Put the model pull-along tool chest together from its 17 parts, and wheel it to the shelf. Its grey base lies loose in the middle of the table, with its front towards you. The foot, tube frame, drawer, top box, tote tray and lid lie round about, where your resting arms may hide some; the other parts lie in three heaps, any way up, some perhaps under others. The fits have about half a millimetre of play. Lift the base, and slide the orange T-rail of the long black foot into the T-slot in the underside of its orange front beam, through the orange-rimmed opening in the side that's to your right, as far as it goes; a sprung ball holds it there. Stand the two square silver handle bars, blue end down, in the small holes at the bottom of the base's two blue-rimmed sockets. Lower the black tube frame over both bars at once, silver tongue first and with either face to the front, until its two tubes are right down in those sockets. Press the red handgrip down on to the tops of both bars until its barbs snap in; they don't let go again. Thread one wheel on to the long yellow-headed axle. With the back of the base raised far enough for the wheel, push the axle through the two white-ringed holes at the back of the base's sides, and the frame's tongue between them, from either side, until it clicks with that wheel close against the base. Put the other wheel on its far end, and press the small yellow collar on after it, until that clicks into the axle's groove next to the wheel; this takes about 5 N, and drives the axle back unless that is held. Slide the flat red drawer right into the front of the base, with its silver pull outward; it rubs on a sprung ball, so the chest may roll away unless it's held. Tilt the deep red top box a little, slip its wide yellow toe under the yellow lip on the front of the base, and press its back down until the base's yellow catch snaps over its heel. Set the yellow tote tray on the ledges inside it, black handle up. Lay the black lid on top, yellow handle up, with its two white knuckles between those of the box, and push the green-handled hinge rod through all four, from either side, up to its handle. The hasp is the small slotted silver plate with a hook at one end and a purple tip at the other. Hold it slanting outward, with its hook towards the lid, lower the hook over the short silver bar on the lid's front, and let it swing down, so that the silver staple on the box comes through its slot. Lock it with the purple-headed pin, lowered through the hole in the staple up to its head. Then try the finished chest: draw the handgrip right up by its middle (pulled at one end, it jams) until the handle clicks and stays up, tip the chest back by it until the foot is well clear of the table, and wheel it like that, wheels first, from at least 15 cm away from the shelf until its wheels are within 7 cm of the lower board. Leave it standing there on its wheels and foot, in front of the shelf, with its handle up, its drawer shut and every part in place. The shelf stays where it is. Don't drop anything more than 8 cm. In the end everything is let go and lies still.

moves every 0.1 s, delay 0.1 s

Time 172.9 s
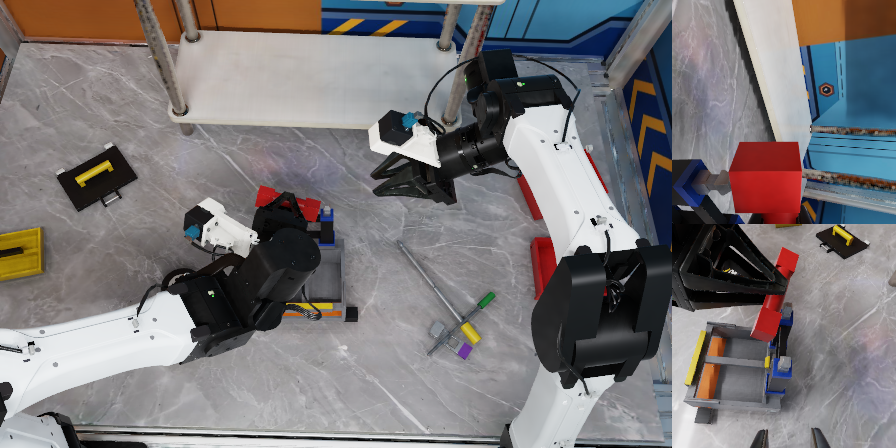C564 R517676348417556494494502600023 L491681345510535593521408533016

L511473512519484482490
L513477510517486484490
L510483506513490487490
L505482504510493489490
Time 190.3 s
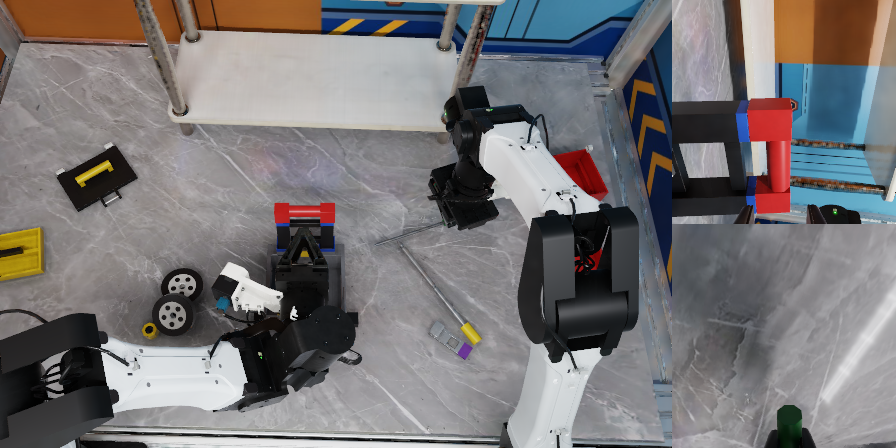C564 R551716355498600501533501406011 L496687335498514599500401514028

R477495524500517494490
R476495520500514495490
R474499513500511496490
R478502504499509496490
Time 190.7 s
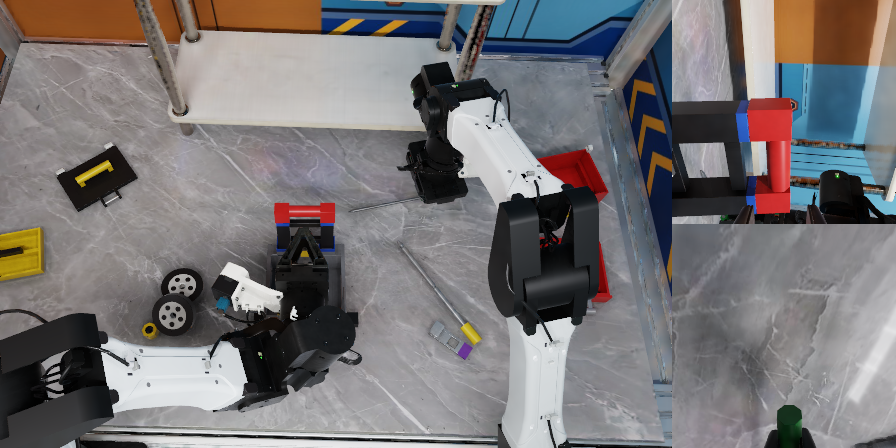C564 R542716365501600503521502402011 L496687335498514599500401514028

R481503501499508496490
R486501501499507497490
R494504502500506497490
R500506502500505497490
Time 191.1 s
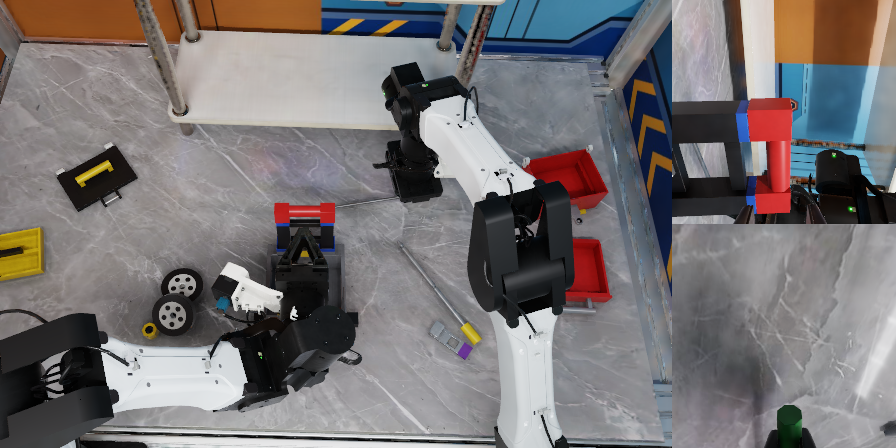C564 R535718365502600501517501401011 L496687335498514599500401514028

R503508502501503497490
R503508502501502497490
R503509502501502498490
R503509502501502498490
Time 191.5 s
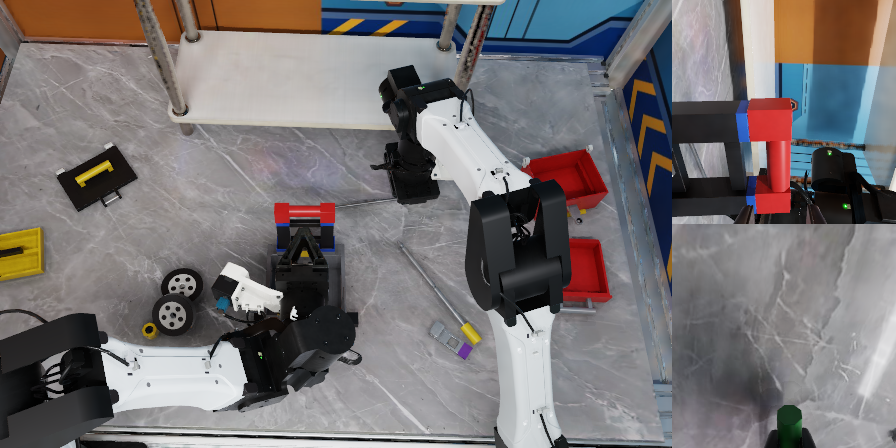C564 R535720365502600501515500401011 L496687335498514599500401514028

R503511502501502498490
R503512502501502498490
R502510502501502498490
R502507502501502498490
